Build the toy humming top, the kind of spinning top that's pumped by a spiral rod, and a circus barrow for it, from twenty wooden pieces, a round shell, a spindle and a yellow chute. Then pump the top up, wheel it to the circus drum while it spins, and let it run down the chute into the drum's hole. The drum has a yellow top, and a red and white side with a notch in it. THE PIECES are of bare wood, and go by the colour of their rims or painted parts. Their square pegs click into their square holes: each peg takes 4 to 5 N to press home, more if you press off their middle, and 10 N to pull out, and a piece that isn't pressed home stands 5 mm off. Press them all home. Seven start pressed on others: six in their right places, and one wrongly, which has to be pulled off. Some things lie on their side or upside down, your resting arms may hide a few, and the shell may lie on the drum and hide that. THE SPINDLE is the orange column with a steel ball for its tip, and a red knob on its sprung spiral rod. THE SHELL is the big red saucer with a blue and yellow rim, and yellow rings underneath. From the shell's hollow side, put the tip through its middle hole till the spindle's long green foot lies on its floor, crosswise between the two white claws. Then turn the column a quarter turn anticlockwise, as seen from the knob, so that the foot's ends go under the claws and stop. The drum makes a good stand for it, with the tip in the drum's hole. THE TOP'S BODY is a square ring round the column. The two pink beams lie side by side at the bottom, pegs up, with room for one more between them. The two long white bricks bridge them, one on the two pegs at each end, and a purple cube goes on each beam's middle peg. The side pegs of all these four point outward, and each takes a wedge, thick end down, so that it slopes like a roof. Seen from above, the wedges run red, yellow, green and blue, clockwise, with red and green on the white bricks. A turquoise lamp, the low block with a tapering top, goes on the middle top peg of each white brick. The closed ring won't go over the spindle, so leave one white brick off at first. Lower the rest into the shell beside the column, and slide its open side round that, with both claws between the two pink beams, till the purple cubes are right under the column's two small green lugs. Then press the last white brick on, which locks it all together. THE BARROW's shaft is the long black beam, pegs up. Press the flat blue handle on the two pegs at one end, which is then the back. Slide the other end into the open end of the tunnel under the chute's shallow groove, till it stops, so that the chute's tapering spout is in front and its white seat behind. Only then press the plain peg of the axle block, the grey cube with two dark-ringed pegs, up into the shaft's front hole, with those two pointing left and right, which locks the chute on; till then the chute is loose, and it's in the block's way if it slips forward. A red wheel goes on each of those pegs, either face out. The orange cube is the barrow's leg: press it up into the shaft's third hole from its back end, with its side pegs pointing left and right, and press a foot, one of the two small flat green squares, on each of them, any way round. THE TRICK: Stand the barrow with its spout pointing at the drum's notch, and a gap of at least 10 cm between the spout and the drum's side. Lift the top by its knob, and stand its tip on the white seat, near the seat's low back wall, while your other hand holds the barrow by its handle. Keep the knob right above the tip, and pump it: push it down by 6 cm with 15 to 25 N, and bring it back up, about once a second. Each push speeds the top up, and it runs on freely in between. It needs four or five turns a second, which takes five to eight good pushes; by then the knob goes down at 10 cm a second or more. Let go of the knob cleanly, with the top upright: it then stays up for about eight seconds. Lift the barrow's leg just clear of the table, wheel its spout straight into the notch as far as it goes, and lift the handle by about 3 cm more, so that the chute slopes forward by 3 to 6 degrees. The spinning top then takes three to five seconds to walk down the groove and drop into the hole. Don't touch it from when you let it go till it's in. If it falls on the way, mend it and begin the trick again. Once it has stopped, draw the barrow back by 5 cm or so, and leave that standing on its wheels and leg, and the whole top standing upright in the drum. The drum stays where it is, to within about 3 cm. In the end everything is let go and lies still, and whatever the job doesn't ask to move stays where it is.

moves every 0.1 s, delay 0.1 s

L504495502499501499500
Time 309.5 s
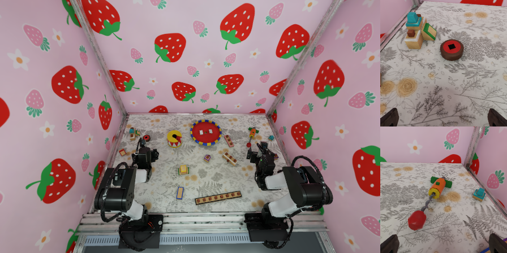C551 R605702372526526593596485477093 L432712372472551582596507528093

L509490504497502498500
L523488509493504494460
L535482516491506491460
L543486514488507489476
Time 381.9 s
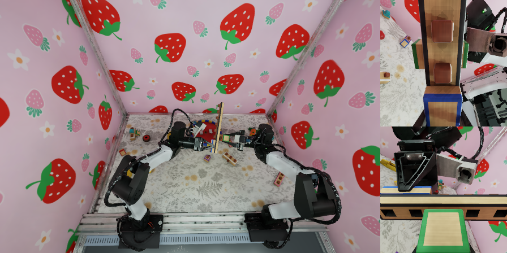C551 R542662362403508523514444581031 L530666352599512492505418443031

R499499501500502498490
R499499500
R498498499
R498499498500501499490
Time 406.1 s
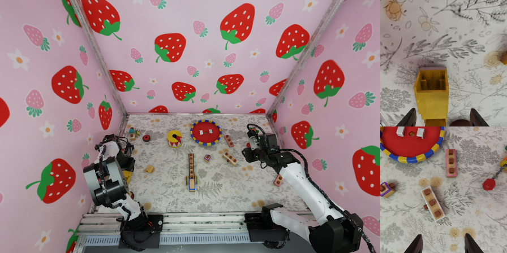C551 R576682355483577561596499528043 L413713341504600499599496485056

L492501503503500503500
L493499505504500503500
L493498505504500503500
L494498504503500503500
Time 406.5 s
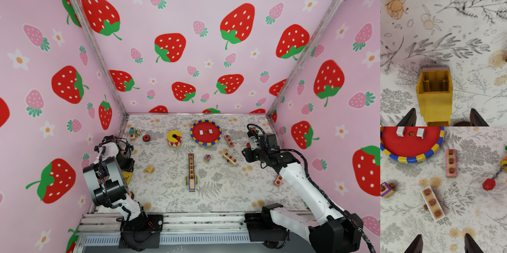C551 R576682355483577561596499528043 L413714341504600499599496484056

L494497504503499502500
L494497504503499502500
L495497503503499502500
L497497503502500502500
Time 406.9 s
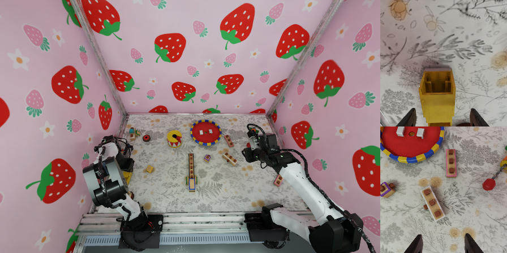C551 R576682355483577561596499528043 L412714341503600500599497485056

L498498502
hold
hold
hold
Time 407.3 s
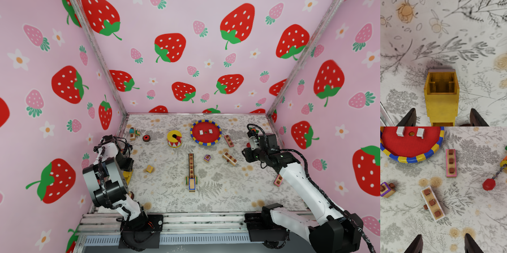C551 R576682355483577561596499528043 L411714342501600502599499485056

hold
L500508499501499500500
L499514498
L499515497
L498514500
L498513503
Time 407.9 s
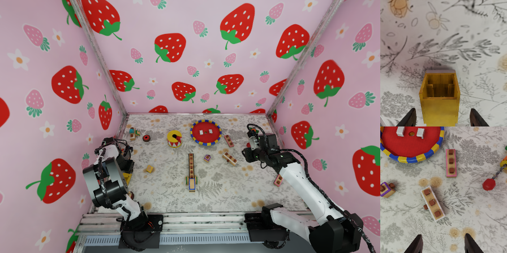C551 R576682355483577561596499528043 L411717340501600502599499485056

L499514503
L499515502
L500514501
L500515500
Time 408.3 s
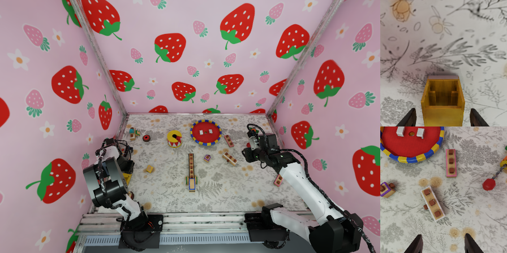C551 R576682355483577561596499528043 L411719341500600504599501485056

L501516499
L501516499
L501513499
L501510500
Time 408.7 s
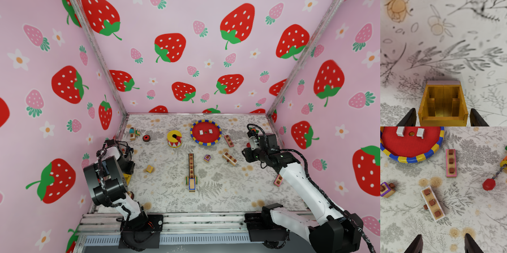C551 R576682355483577561596499528043 L411722341500600504599501485056

L501508500
L501508499
L501508498498499498500
L501508498497499498500
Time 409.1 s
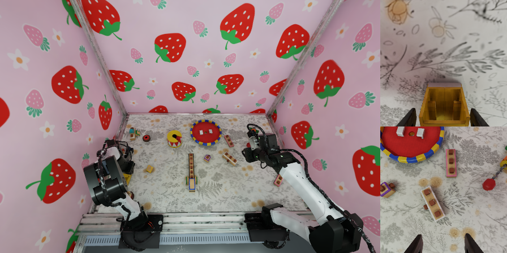C551 R576682355483577561596499528043 L410722342500600504599501485056

L501506498
L501503499
hold
hold
